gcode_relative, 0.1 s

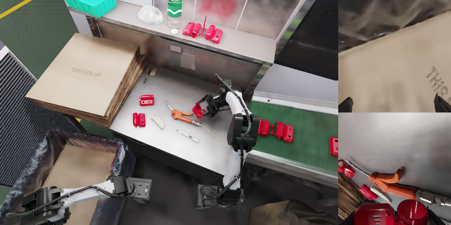R 455 -109 85, 6 64 -76, -61 -58 -54, 73. L -112 672 -149, 24 71 -66, 89 -44 -15, 92. Camera -106 35 962, 51 4 -86, 9 -100 2

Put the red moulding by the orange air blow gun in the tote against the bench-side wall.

T1 G91 G1 X-5.4 Y4.6 Z1.2 A4.4 B4.7 C-2.7 S60.2
T2 G91 G1 X20.9 Y-12.7 Z12.9 A1.8 B0.7 C-6.1 S91.8
